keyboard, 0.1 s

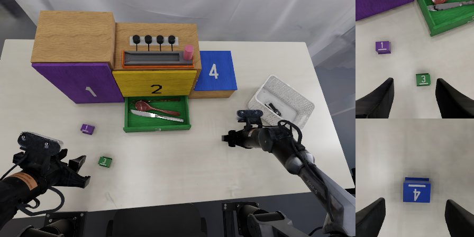R 280 641 129, 0 98 18, 100 0 1, 63. L -226 498 45, 15 87 47, 95 1 -32, 43. Camera 707, 8 95 30, 100 -9 0

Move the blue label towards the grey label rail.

L> f1
